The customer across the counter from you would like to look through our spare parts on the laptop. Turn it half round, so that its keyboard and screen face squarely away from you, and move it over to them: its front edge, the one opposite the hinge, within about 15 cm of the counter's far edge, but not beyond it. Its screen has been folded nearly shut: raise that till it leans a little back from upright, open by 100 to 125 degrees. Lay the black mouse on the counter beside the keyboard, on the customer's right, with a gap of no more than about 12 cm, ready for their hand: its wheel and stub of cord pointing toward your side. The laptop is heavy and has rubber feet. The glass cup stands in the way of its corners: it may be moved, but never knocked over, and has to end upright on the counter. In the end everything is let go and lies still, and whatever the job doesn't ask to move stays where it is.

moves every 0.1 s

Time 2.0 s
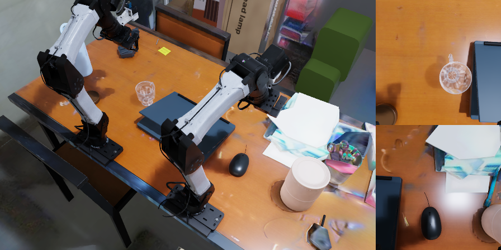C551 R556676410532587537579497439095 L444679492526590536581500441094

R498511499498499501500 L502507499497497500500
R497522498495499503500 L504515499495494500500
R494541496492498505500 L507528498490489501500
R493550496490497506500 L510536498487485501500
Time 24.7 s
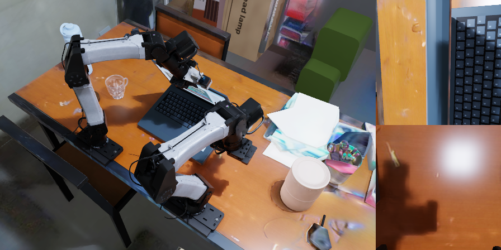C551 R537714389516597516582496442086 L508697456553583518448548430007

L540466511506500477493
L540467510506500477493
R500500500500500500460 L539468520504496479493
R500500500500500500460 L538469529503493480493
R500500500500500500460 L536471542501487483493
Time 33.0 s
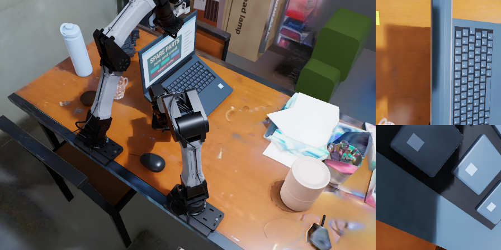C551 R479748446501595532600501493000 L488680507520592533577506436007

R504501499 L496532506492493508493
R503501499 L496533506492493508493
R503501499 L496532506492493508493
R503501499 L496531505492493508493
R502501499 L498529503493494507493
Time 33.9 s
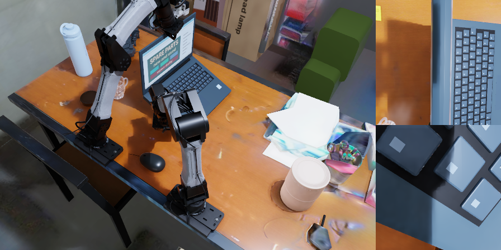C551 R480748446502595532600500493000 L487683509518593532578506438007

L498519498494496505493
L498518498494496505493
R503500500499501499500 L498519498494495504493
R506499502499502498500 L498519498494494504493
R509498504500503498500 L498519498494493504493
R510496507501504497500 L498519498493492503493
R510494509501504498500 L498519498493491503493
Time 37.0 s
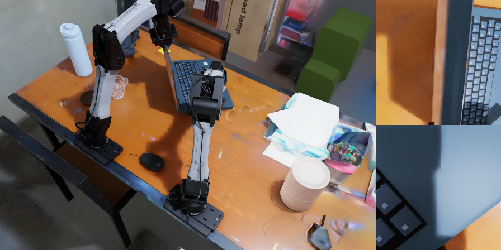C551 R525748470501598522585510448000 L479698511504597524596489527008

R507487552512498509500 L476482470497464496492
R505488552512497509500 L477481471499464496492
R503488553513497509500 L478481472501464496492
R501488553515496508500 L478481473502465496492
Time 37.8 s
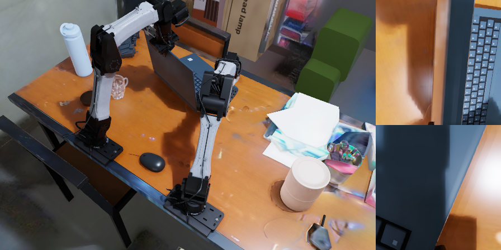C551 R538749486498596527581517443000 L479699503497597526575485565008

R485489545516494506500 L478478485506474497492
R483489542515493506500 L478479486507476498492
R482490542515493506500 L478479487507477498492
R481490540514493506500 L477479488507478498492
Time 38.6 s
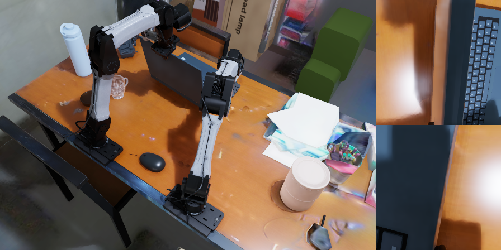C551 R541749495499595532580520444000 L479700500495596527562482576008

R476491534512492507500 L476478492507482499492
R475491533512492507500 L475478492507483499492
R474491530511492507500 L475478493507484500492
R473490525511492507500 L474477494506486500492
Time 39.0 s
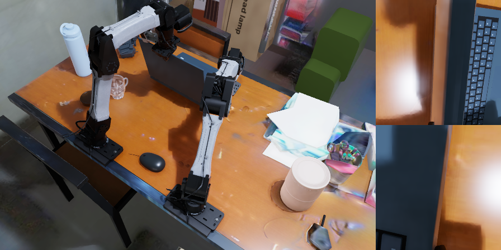C551 R542749498500594534581521444000 L480700499495596528558480579008

R473490524510492507500 L474477495506487501492
R473491524510492507500 L474477495506487501492
R473491524510492507500 L474477495506487501492
R473491523510492507500 L475478496506488501492
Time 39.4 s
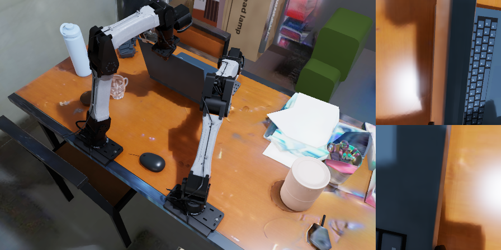C551 R542749498499593536581522445000 L480699498495596528556479580008

R473492521509493506500 L476480496505489501492
R476494516507494506500 L479485498504491502492
R481497511504495505500 L484492500503494503492
R488499505502497504500 L490498502501497503492
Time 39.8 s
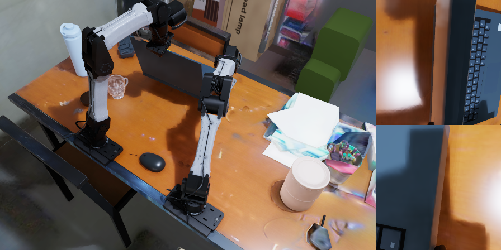C551 R536747504494590543583529451000 L474693497494595532547475584008

R494501500500498503500 L496503503501500504492
R498501498 L499505504500501504492
R499501497 L499505504500502504492
R507497490 L495513502500504504492
R516492482499499501500 L492521500499508504492
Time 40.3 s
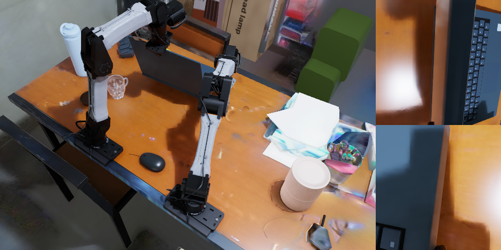C551 R536747504492590543583530453000 L473694496494594532547474584008

R516484469500497498500 L489528498498510505492
R518475458500496494500 L488532498497512505492
R522465460502497490500 L490530500497512506492
R526454466506497487500 L490533500496512506493
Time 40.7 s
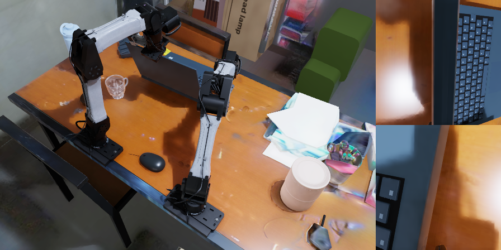C551 R532746495485590541586532460000 L470698494496594534551472581007

R528456464506497485500 L491535500495512506493
R527467462503498486500 L492535499494512507493
R526470459502498485500 L492536495493512508493
R526470456502498484500 L492538491492512508493
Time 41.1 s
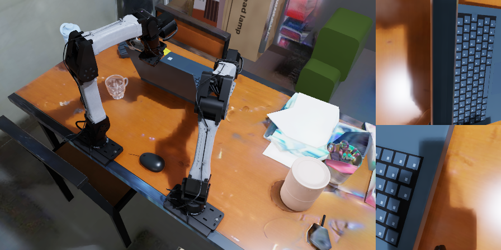C551 R531737486487588545591529469000 L468703494498593536553471580007

R526473457501499485500 L492537489492512508493
R528471458501500484500 L492536487492512509493
R528473462501500485500 L492535485491512510493
R527478460499501485500 L492535483490512510493
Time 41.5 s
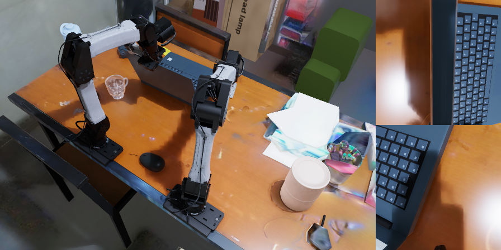C551 R531730477490587548594524477000 L467706493499593537553469579007

R526482464499502486500 L491537482489511511493
R525486466498502487500 L491539482488511512493
R525489469497503488500 L491541481487511513493
R525490471497504489500 L491542481487512513493
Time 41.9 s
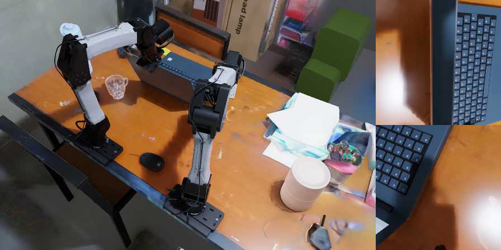C551 R532726472492586550596519482000 L466707492501592540552466578007

R525491472496505490500 L491544481486512514493
R524492472496505490500 L491545481485512514493
R524493471496506491500 L492546481485512515493
R523494470495506491500 L491547480484512515493
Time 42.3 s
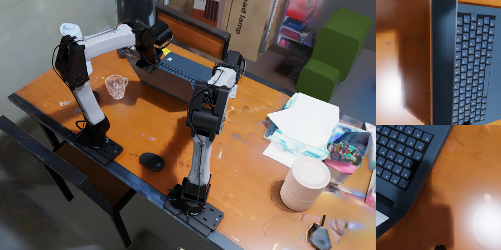C551 R532724470493586551597517484000 L466707491502591541552465578007

R523495471495506491500 L491548480484512515493
R523496474495506491500 L492548480484512515493
R523498476495507492500 L492548481484512516493
R523499477495507493500 L492547481483512516493
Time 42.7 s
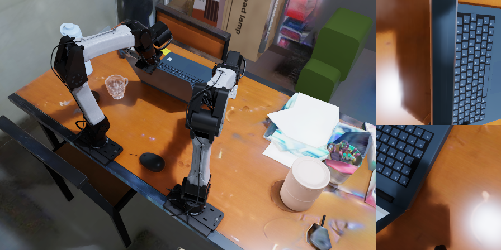C551 R532722469494586551598516485000 L466707491502591542552463577007

R523499478495507493500 L492547481483512516493
R523499478495507493500 L492547481483512516493
R522499478495508493500 L492547481483512516493
R520499481496507494500 L492547481483512516493
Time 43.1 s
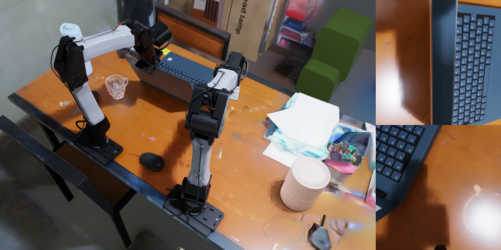C551 R534722466496587550598514483000 L466707491502591542552463577007

R514499488497505495500 L492547481483512516493
R508501494497503497500 L492547481483512516493
R503503497498501498500 L492547481483512516493
R501502499 L492547481483512516493
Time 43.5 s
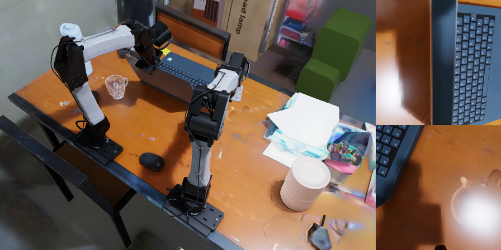C551 R538722463502588547597509478000 L466707491502591542552463577007

L492547481483512516493
L492547481483512516493
R499501502 L492547481483512516493
R499501502 L492547481483512516493
R499501502 L492547481483512516493
L492547481483512516493
L492547481483512516493
L492547481483512516493
L492547481483512516493
L492547481483512516493
L492547481483512516493
L494538486483512516540
L496529490483512516540
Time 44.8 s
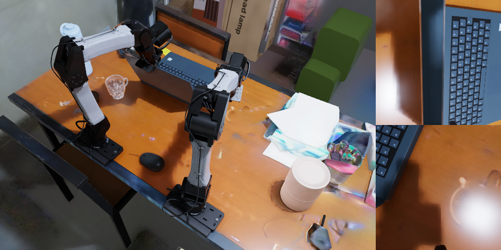C551 R538722463503588547597509478000 L466707492501590544551462577018

L497521483481513516540
L499524465474515517540
L500511456473516516540
L498504446471517517523
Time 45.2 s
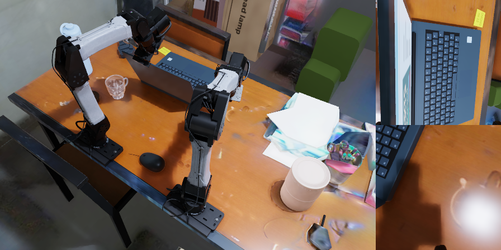C551 R538722463503588548597509478000 L466693498502584554546451574087

L497511426469533519507
L497520413470548520500
L494542404468564528500
L495556402467574534500
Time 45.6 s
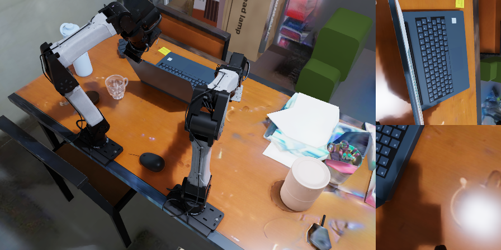C551 R538722463502588547597509478000 L465677483517580557563446557093

L499573404468580541500
L502580405469583545500
L501581405473585545500
L497577406476585543500
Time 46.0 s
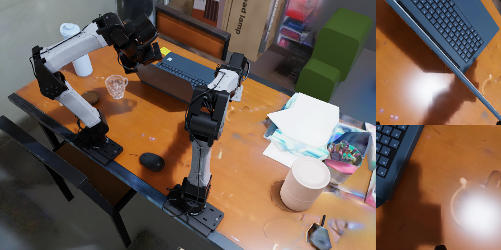C551 R538722463502588547597509478000 L466683468526585546592463516093

L492578407480585541500
L490578409483585539500
L489583411487584538500
L488585413489584537500
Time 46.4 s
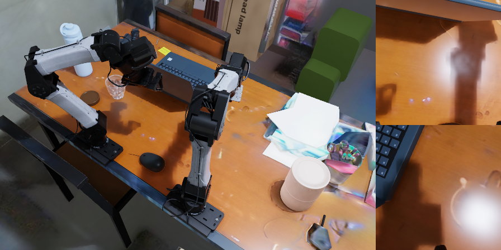C551 R538722463502588547597509478000 L467692450535588533587482454093

L486591415492584537500
L483594418494584536500
L480599421495584535500
L476602423496584534500
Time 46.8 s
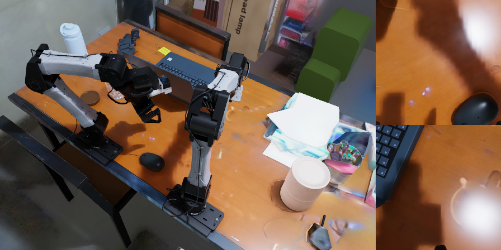C551 R538722463502588547597509478000 L470711431539590517537502407093

L473599427496581531500
L470597430497579530500
L467586439496568528500
L464577447496559527500
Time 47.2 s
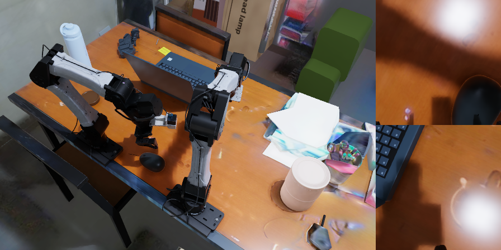C551 R538722463502588547597509478000 L472726420540591506488512401093

L460562460495545527500
L455554468494535528500
L451550474494528530500
L447552477495525532500
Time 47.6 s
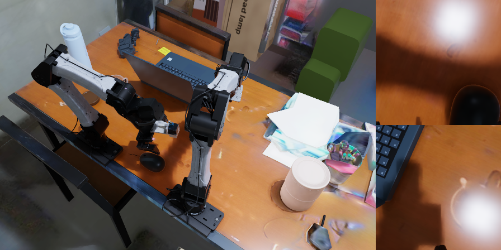C551 R538722463502588547597509478000 L476728415545589500471515405093

L444553478495524533500
L444553479495523534500
L447548480495521532500
L455535482494518526500
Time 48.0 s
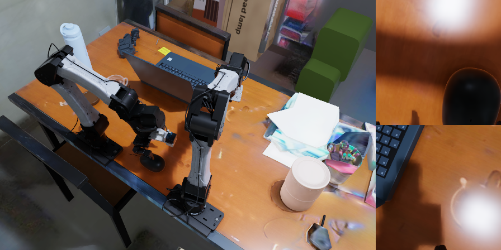C551 R538722463502588547597509478000 L470737415532595500461513409093

L465522482492514520500
L474512484491511514500
L482506485491508510500
L488503486492505507500
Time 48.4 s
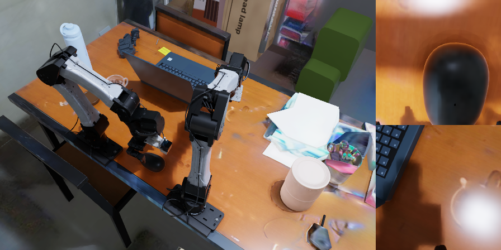C551 R538722463502588547597509478000 L463741413520598496452507413093

L492502489493503505500
L496501491495501503500
L499499494496500501500
L500499496
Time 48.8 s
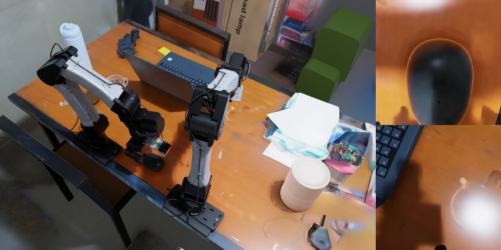C551 R538722463502588547597509478000 L461741411516598491449501414093

L501499498
hold
L502499500
L502499500
L502499501
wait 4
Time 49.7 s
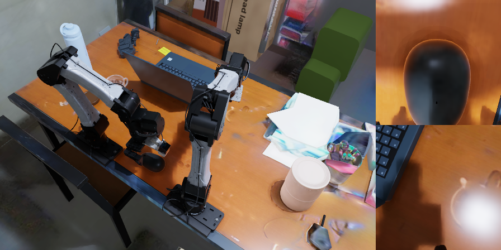C551 R538722463502588547597509478000 L461741410516598491450500414093

L504506499500500498500
L506512497499501497500
L508519496498501496500
L508523495498502496500
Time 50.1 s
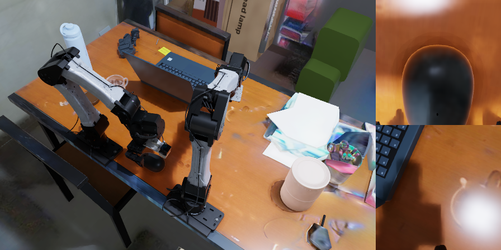C551 R538722463502588547597509478000 L462745410518598490450500414093

L510521494498502495500
L511517493497502494500
L510510494498502495500
L507505496498502496500
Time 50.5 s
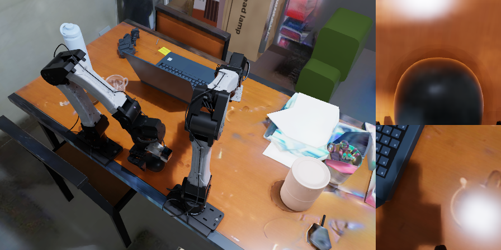C551 R538722463502588547597509478000 L464750409521597488450501414093

L505502496499502498500
L501502498
L499503499
L499503499
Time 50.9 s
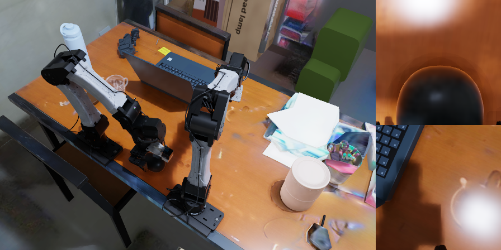C551 R538722463502588547597509478000 L466750409523597488450501414093

L499503499
L498502499
L498501499
hold
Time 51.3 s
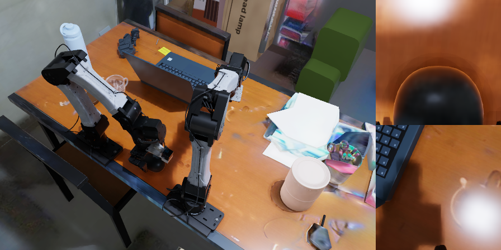C551 R538722463502588547597509478000 L465750409522597488448501414093

hold
hold
hold
L500499500500500500460
L500499500500500500460
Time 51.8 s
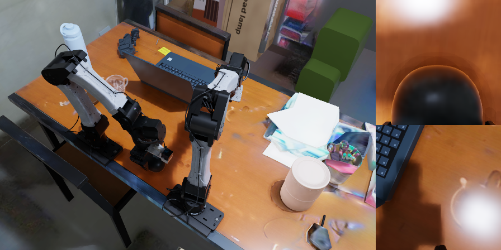C551 R538722463502588547597509478000 L465750408522597487448501414071

L500499500500500500479
L500499500500500500489
L500499500500500500489
L500499500500500500489
L500489501
L499479503500498500490
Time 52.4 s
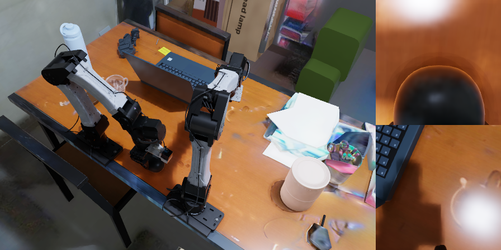C551 R538722463502588547597509478000 L464750409521597488448501415066

L498460507499496500490
L500445509499495498490
L497433519499491499490
L490429529501487502490
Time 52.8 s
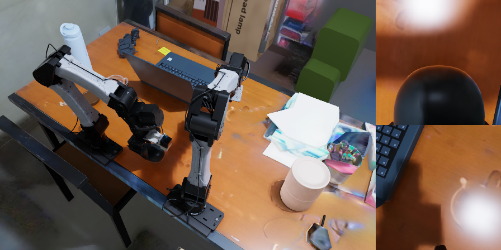C551 R538722463502588547597509478000 L466733411526596487453501412066

L481431542502483505490
L475434549502481507490
L470441557501478507490
L468445560501477507490
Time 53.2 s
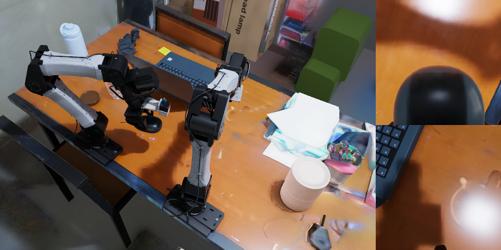C551 R538722463502588547597509478000 L463711428528596494476501403066

L468449561501477505490
L469451560501478503490
L471455561503478498490
L474459563505479494490
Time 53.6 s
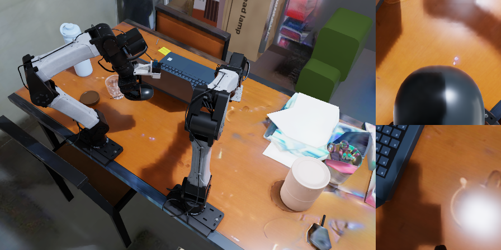C551 R538722463502588547597509478000 L456697448529596505505503400066

L477463565507480494490
L481465568507480495490
L485469571506481497490
L486474575504480498490
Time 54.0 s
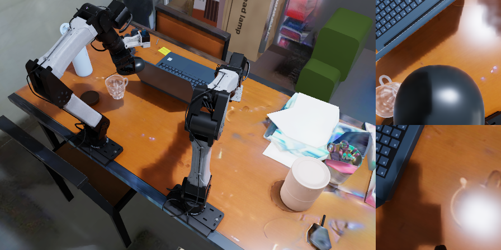C551 R538722463502588547597509478000 L448685473529593521537509407066

L486481578502480498490
L485484579501480498490
L485489581500480498490
L486494582500480498490
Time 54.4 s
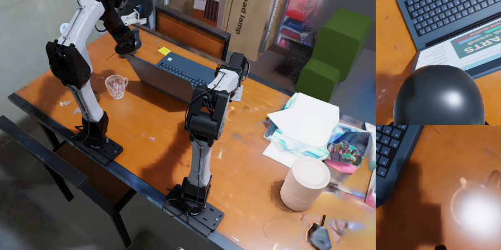C551 R538722463502588547597509478000 L443682500523594526557509418066

L488506580498480498490
L489514578496480498490
L491526575495482499490
L493535572494483500490
